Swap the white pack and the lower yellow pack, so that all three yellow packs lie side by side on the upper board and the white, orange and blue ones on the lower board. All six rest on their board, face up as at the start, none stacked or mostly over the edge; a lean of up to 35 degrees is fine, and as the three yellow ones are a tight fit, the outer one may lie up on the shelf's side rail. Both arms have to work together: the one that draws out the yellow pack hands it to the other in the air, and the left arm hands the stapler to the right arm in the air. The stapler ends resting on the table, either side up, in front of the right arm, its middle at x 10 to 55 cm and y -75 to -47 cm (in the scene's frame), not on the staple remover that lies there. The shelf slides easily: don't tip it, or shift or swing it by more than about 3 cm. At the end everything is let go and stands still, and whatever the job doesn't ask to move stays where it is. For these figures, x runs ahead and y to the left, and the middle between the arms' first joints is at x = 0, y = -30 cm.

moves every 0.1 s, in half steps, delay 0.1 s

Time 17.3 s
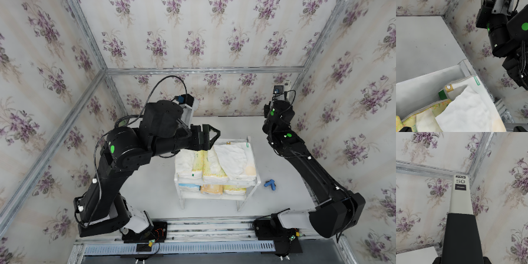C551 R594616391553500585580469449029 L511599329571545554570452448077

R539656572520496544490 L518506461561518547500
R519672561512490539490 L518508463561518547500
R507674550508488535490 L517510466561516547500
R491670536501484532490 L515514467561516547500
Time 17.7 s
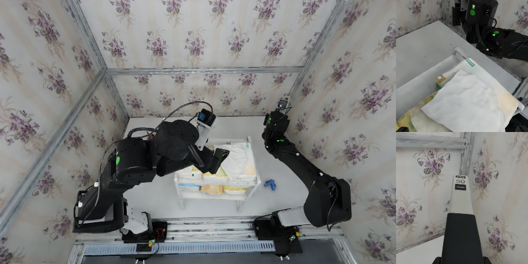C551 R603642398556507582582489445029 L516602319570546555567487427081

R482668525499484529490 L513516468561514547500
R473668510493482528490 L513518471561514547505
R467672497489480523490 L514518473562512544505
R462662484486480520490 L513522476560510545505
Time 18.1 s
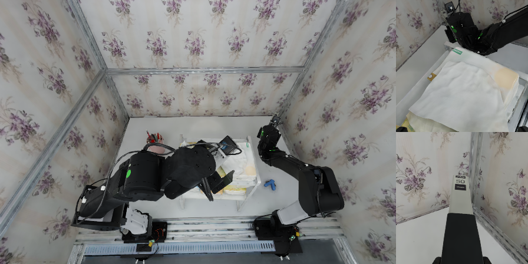C551 R602671399550520585586497450029 L520607310567547558553525419084

R458652477487480517490 L514524477560510545500
R464636480491484512490 L512526481559508543500
R467626488494486509490 L515534482560506545500
R476608496496490505490 L514538480560506548500
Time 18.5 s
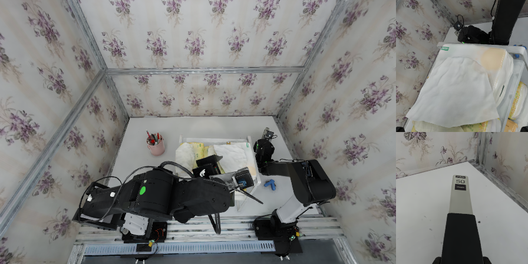C551 R599693393543531585589499455029 L522613304563546563536555424087

R483592499497492502490 L512534481560504545500
R487566501 L511538484560502545500
R489550502501496502490 L511544487560502548500
R489532502 L511548487557502547505
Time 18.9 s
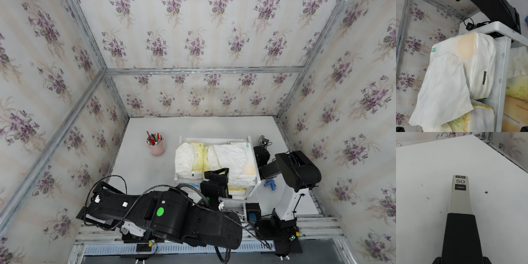C551 R598710392541536584590498457029 L524622298556542572510583445087

R490520499 L509548488556502545505
R490516499 L507540489545500536500
R491518496 L505530492537500526500
R492522495496496498534 L503512498526498515500
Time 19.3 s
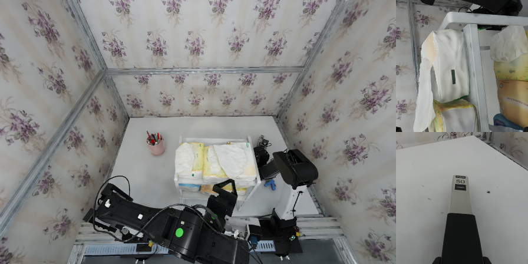C551 R597711392540534585590500457029 L525631295551537578486593466092

R492522495494496499534 L499502503518496506500
R494524494493496497528 L500494504512496500500
R495536489486496497500 L502496503509496499500
R499538487483496496500 L501498502508496498500
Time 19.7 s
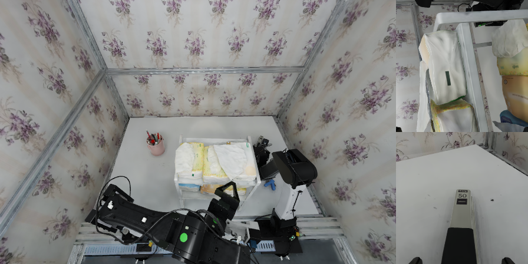C551 R596709394540531587591503458061 L525632295549534580481594472092

R499530487486498497500 L501498502506496499500
R499522491489498497500 L501498502506496499500
R500518493491498496500
R500514496492498498500
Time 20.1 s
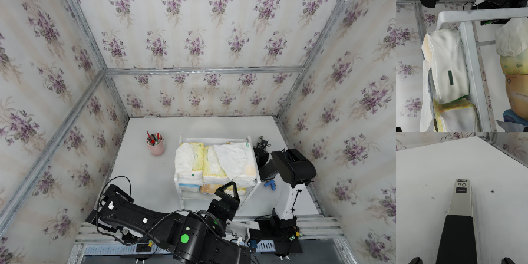C551 R596712392539534586591500458061 L525631296548532582481595474092

R501508497
hold
hold
R501494502
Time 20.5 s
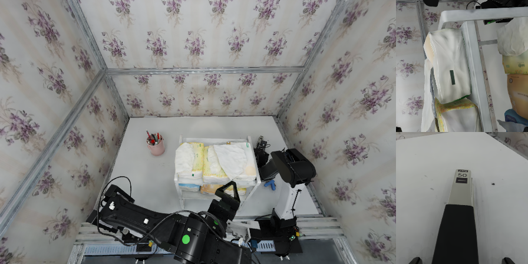C551 R596714392538537585591498459061 L526631296548531582482595475092

R501494502
R501494502
R501494502
R501494502
R501494502
R501494502
R501494502
R501494502
R501494502
R501494502
R501494502
R501494502
R499494503
R498494501
R499494503
R501496502
hold
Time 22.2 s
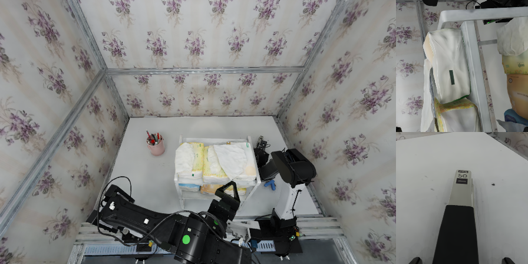C551 R596713392538536585591498459061 L526631296548531582482595475092

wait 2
R499496491494500499500
R500492481486502497500
R491462477486496499511
R483442473484492500511
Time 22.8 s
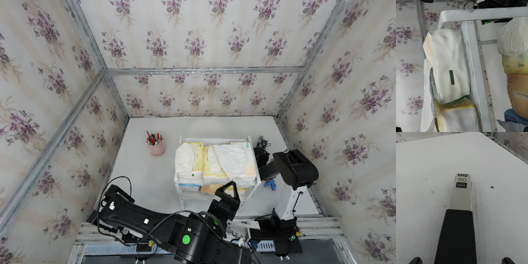C551 R596710391538537585591498459064 L526631296548531582482595475092

R478454476477482509510
R476480480466474516505
R484512482453468526505
R491528477446464535500
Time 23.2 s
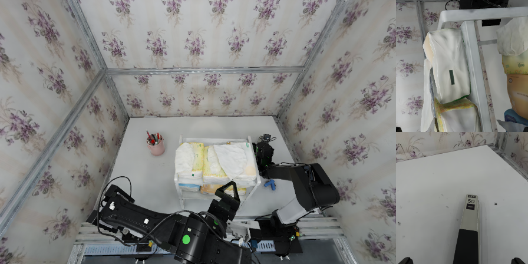C551 R593697390529541586594501467076 L526631296548531582482595475092

R488524461446462545500
R475516447445458552500
R460500426449456559506
R451488413452456563506
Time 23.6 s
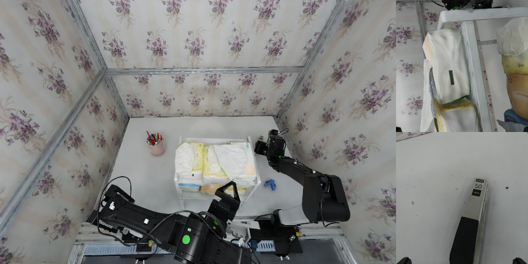C551 R596695388511558581597512478078 L526631296548531582482595475092

R440484391452456567505
R431480380452456567500
R424478368456458569500
R417474361457458571500
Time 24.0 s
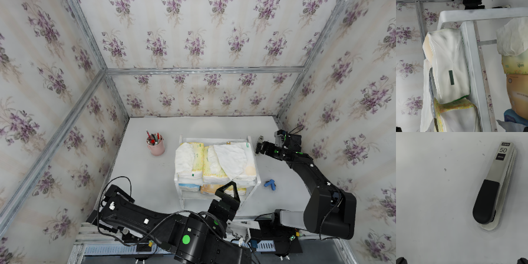C551 R592687375477570567591540490084 L526631296548531582482595475092

R415470357459462574505
R413464358462464575505
R411456362465470577505
R411448367469474580500
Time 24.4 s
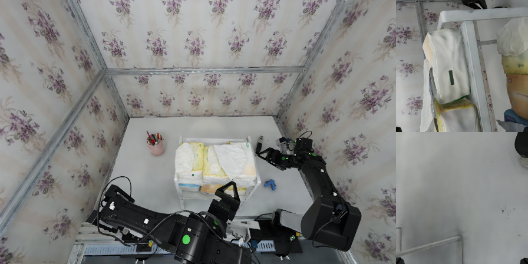C551 R584683357447568550576565493089 L526631296548531582482595475092

R421444382474482579500
R428446394475490578500
R442458416478496567500
R453466435481500556500
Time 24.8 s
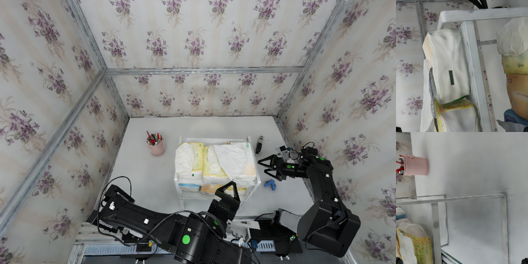C551 R576677342425552540553584490091 L526631296548531582482595475092

R466472460486500542500
R475478475490500530500
R482482483493500523500
R484486486493500519500
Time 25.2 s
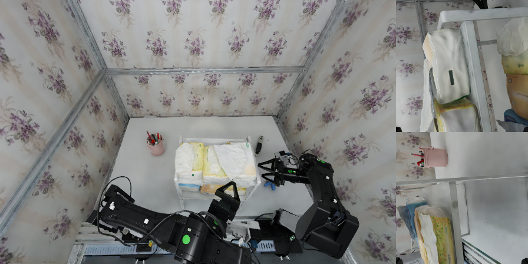C551 R573674337418544538542590488091 L526631296548531582482595475092

R487490487492500517500
R488490488492500517500
R489492490491502515500
R494496494493502511500
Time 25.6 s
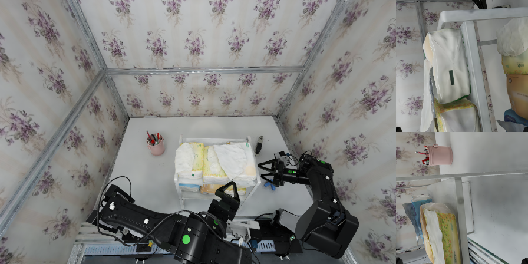C551 R572673336417540537538591487091 L526631296548531582482595475092

R496498498494500506500
hold
hold
hold
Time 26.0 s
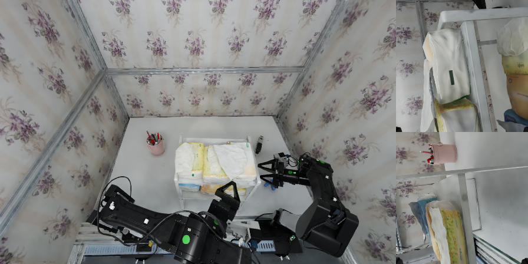C551 R571673335415538537534593484091 L526631296548531582482595475092

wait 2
R489504505499502498500 L507498496499502498500
R478510506497506499500 L512496493499504498500
R457514498499504498500 L526498505498506497500
R444518490500502500500 L538498516497506495500
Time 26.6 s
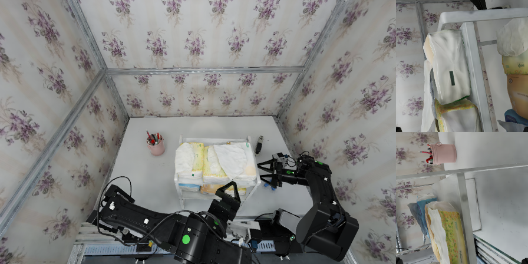C551 R569673335415539536535592483091 L526631295549531582481595475092

R442514493 L549504542497506495500
R447514502 L553508568
R452512513501510497500 L551508579500502496500
R453510519502514496500 L550500577500502493500
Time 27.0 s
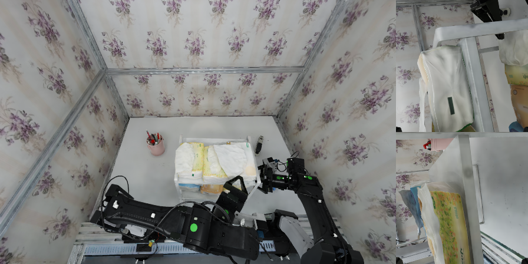C551 R557676329413538532535593484091 L533634303548533582479594474092

R448508518505512497500 L542498568499502491500
R440506513506512499500 L537504564500502493500
R452512513504512500500 L530524541499504498500
R466518516503512498500 L525540522499504503500
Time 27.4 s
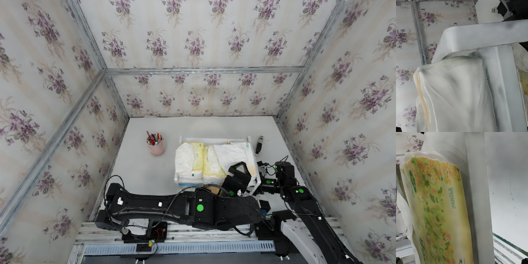C551 R546680323412540526537592485091 L537635315547533582480594474092

R489528528501518497500 L521548508498506504500
R502534529502518496500 L517554501497506507500
R507538526500516496494 L511552503497504507500
R510548520498514492494 L508560502496504512500
